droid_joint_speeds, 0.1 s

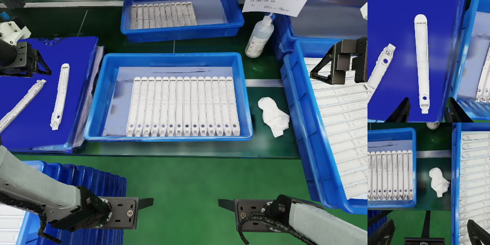R joints -13 76 97 -85 -7 -10, 270 -291 331, 45 2 -89, -1 -100 -3, 93. L joints 29 111 108 -75 7 21, 369 434 209, 24 0 -97, 13 -99 3, 52. Camera 55 3 588, 39 1 -92, 2 -100 -1

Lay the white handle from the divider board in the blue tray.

[0.00, 0.00, 0.00, 0.00, 0.00, 0.00, 0.00, -0.01, 0.09, -0.17, 0.16, -0.01, -0.03, 0.45]
